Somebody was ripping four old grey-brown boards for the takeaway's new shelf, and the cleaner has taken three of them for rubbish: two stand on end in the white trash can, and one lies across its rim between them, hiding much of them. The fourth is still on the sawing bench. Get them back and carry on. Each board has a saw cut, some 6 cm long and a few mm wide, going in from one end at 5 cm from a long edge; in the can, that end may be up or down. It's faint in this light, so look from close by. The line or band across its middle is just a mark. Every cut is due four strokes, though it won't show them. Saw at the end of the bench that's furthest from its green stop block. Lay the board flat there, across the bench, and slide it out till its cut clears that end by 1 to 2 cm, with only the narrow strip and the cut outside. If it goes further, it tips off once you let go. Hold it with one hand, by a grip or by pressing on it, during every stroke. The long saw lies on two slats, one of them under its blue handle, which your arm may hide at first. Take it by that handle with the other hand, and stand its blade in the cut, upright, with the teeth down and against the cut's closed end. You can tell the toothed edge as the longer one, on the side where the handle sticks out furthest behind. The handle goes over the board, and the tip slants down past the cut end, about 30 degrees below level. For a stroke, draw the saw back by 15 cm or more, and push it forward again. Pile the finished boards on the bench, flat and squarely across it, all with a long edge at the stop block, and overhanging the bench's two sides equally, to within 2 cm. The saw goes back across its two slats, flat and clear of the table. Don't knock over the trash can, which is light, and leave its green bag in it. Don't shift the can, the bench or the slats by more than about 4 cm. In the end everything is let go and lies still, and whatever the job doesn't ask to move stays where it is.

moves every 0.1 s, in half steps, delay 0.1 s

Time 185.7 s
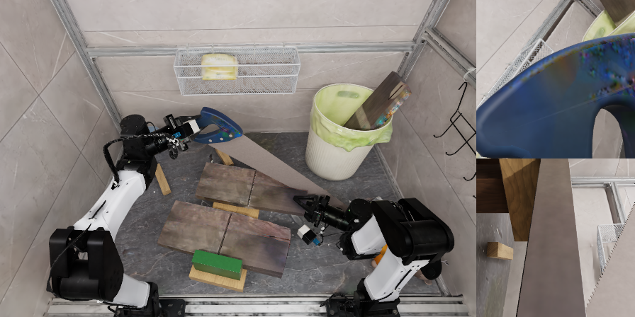C550 R540683356412500548500400499019 L472624385582495557542573446027

L471356488501510456490
L466352482506512452490
R499504501497502500490 L447396477500512446490
R499506501493502501490 L435434475495514443490
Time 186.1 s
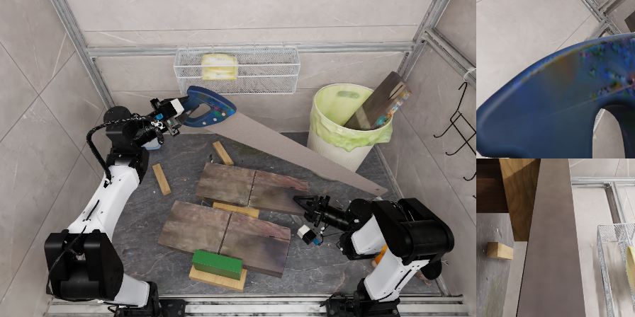C550 R540683356412500548500400499019 L467605384580479556554566447027

R501486501491502505490 L419472481486512443490
R500466503488502511490 L411500491478512445490
R500436503491502514490 L392502500471506453490
R500412503496500517490 L374498506468500459490
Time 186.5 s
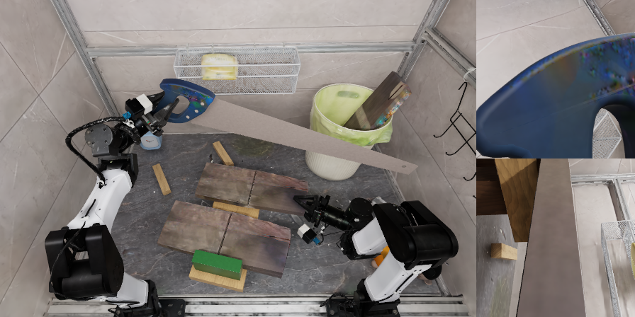C550 R541683356413501548501400505019 L455600380575463555565551444027

R496384498510496518490 L355482503470488476490
R490354495526492520490 L347474506472480487490
R469346474540474518490 L344466508479472500490
R447340453553456517490 L344462511483464505490
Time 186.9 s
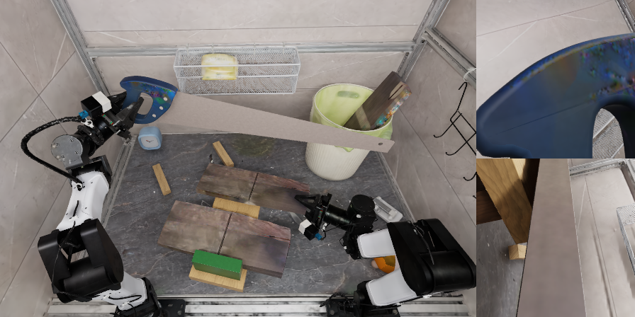C550 R541681355414506550506403523019 L432595377569464563572547449027

R425348431557440516490 L358488533484462506490
R414360410560428516490 L367512555484462503490
R421374412561432515490 L382546587483464502490
R435386424563442516490 L389568607482464498490
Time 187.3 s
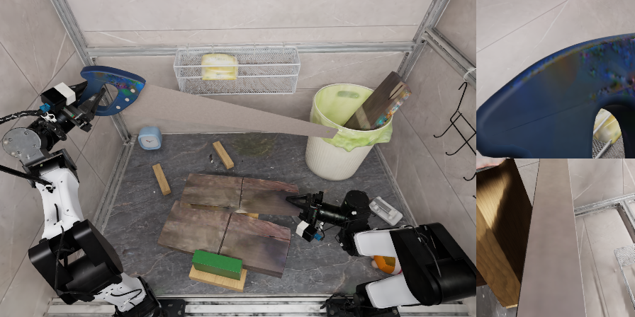C550 R531675348405502531506403525019 L415588375561471574571560464027

R460408452561462515490 L402598625476464494490
R479426476559478515490 L413616637472464490490
R491428487555486513490 L426634639464466484490
R492426485550486514490 L441644638460468479490
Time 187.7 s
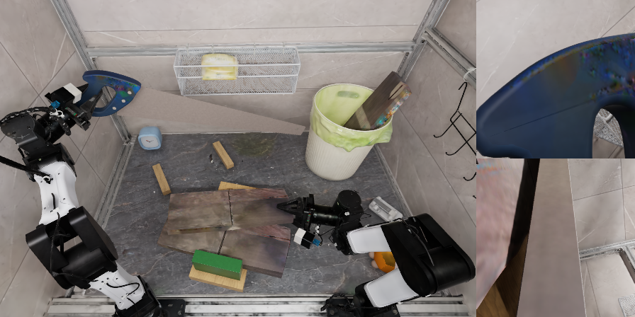C550 R525675342401500516504403523019 L405601389554480582572561467027

R492424485547488514490 L454658622450470477490
R492424485546488512490 L463664608446472476490
R494422484546488512490 L471670588440476475490
R494422484545488514490 L479676570438480472490
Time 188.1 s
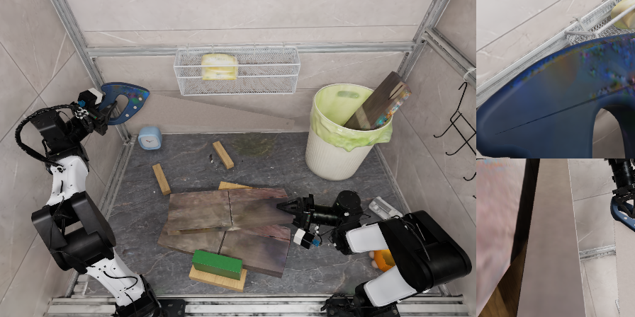C550 R525675343401500516504402521019 L400624406543495590581547464027

R494422484545488514490 L487682549432484469490
R494424484543488512490 L494686532431486465490
R495428488543492512490 L502688509427488461490
R500438494538498512490 L509690492426488456490
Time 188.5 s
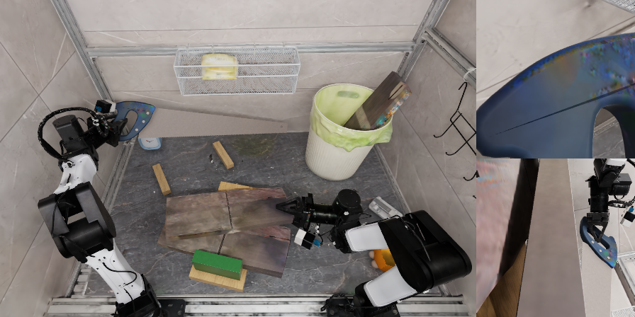C550 R524671341400497509504401516019 L396653413531524592591522464027

R501452499531502510490 L513690470423486450490
R503466503524504508490 L518690454421484445490
R503474506518506505490 L522678437421482439490
R503480506512506505490 L524666428424478436490
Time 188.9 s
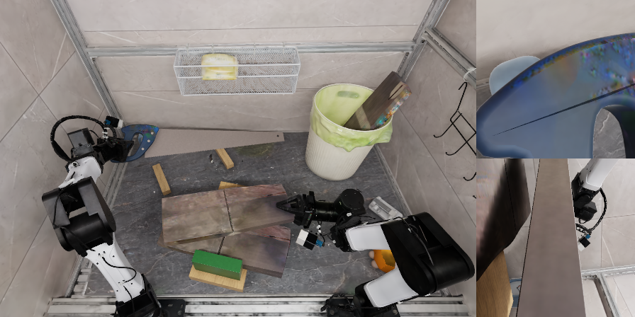C550 R524667340400494507506400507019 L395676408526549583596498471027

R503486506510506505490 L527642422434478438490
R502494509505506503490 L527622422441478440490
R502500509 L523586439458484449490
R501506510 L522558459475490458490
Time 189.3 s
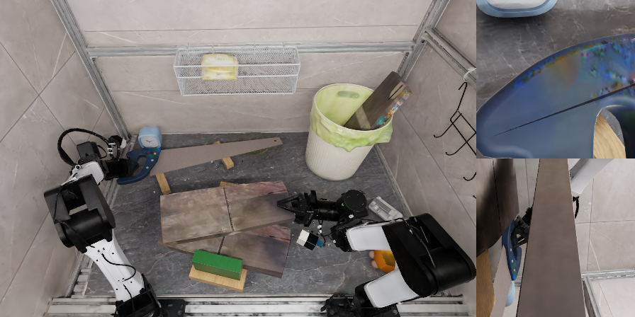C550 R524664339401491507509400501019 L395696397525570567596474490027

R501508510494504500490 L528532477488498465490
R501508507496504498490 L533518489496502469490
R500508506 L537510496500506470490
R500508503 L536508498502506472490
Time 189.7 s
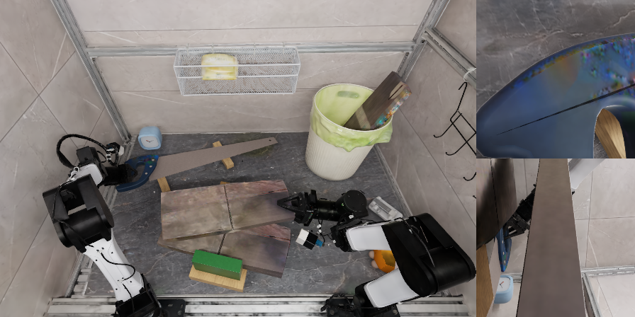C550 R524664340401491509509400501019 L394700394524574562595470499027

R501506501 L536508498502508472490
R500504500 L536510498502508472490
L536508498503508473490
L535500501504510475490
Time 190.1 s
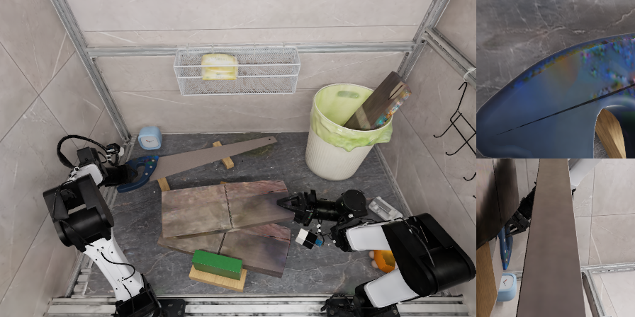C550 R524665340401492509508400502019 L394702393525575561595468501027

L534488502507510478490
L531480507510512481490
L526478509512510484490
L522480507511508488490
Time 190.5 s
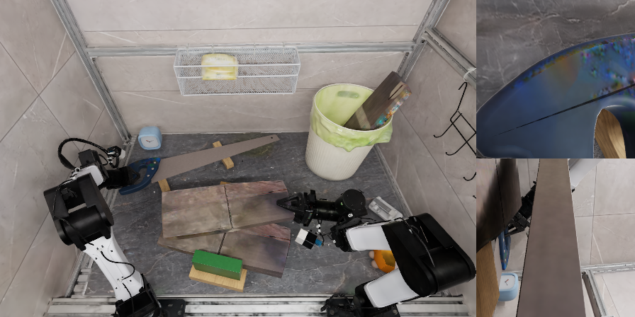C550 R524666341401492509508400502019 L396704392530574560593462501027

L517484507509506492490
L510488505506504495490
L504492504
L503494503
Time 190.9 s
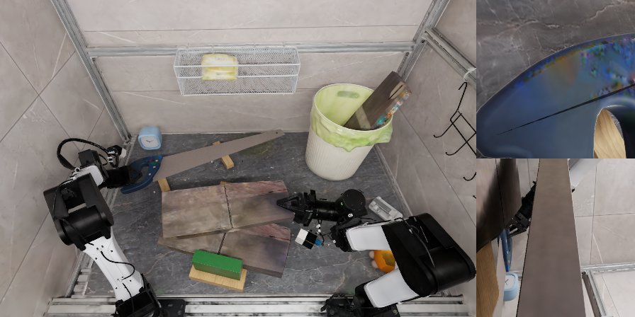C550 R524666341401492509508400502019 L398702393535571561591458497027

L500496503
L499498501
hold
hold
